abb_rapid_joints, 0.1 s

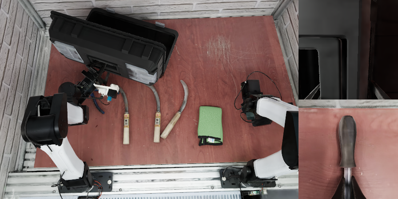R joints -3 96 38 -28 41 85, 240 -429 14, 2 -66 -75, -100 -1 -1, 11. L joints 5 116 34 87 45 88, 431 220 146, 77 -64 5, 4 -3 -100, 68. Camera 10 50 915, 33 1 -94, -3 -100 -2
T_ROB_R: MoveAbsJ [-2.6,95.9,38.5,-27.8,40.8,84.7], vmax, fine, tool0;
T_ROB_R: g_MoveTo 10.6;
T_ROB_L: MoveAbsJ [4.7,115.8,33.7,86.5,44.6,87.8], vmax, fine, tool0;
T_ROB_L: g_MoveTo 68.3;

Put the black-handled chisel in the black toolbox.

T_ROB_R: MoveAbsJ [-0.8,88.1,45.7,-42.1,38.0,81.8], vmax, fine, tool0;
T_ROB_R: g_MoveTo 0.0;
T_ROB_L: g_MoveTo 33.9;
